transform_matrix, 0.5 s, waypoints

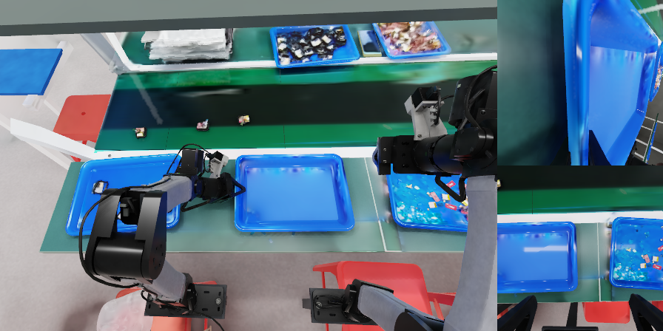R 273 -258 302, 47 1 -88, 1 -100 0, 92. L 305 85 24, 21 -73 -65, 3 -66 75, 12. Camera 6 18 772, 46 5 -89, 3 -100 -4
right matrix: 0.884 0.010 0.468 0.273 0.009 -1.000 0.006 -0.258 0.468 -0.001 -0.884 0.302; gripper: 0.092
left matrix: 0.977 0.031 0.210 0.305 0.178 -0.655 -0.734 0.085 0.115 0.755 -0.646 0.024; gripper: 0.012

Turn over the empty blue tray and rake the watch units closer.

right matrix: 0.883 0.010 0.469 0.272 0.009 -1.000 0.006 -0.258 0.469 -0.001 -0.883 0.302
left matrix: 0.986 0.105 0.131 0.278 0.167 -0.653 -0.738 0.086 0.008 0.750 -0.662 0.017; gripper: 0.040
